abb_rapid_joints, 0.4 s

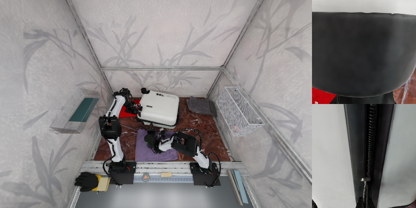R joints 71 128 64 52 68 103, 308 94 111, 100 3 -7, -7 4 -100, 3. L joints -1 115 108 -76 15 103, 411 250 164, 12 -27 -96, -95 24 -19, 44. Camera -113 46 892, 64 1 -77, 1 -100 -1
T_ROB_R: MoveAbsJ [70.6,128.1,64.1,52.4,68.1,103.1], vmax, fine, tool0;
T_ROB_R: g_MoveTo 2.9;
T_ROB_L: MoveAbsJ [-1.5,115.5,108.4,-75.9,15.3,102.9], vmax, fine, tool0;
T_ROB_L: g_MoveTo 43.8;

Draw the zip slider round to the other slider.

T_ROB_R: MoveAbsJ [69.2,119.3,46.6,61.9,69.8,100.9], vmax, fine, tool0;
T_ROB_R: g_MoveTo 0.0;
T_ROB_L: MoveAbsJ [-0.2,115.4,106.5,-72.8,15.4,104.3], vmax, fine, tool0;
T_ROB_L: g_MoveTo 0.0;
